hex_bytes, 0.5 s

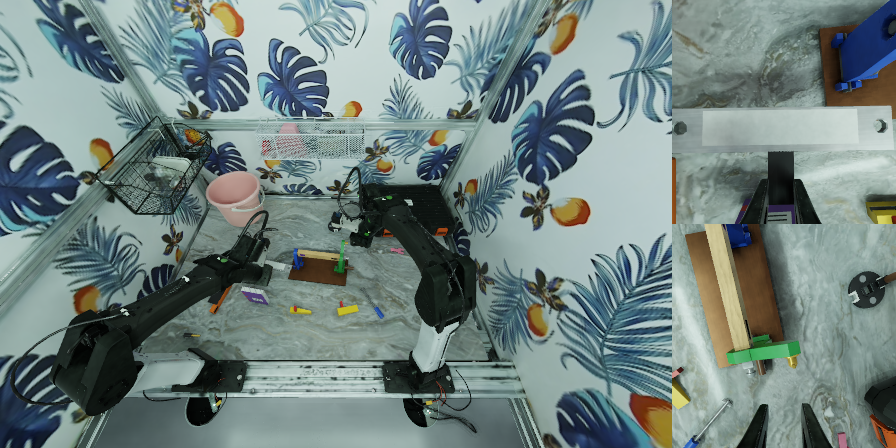R 69 642 445, -33 93 18, 34 -7 94, 25. L -246 711 350, 9 91 41, 98 0 -21, 18. Camera 808, 0 78 63, 100 0 0

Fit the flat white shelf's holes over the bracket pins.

800800800800800800BC5787BAD7FA806829808FFF
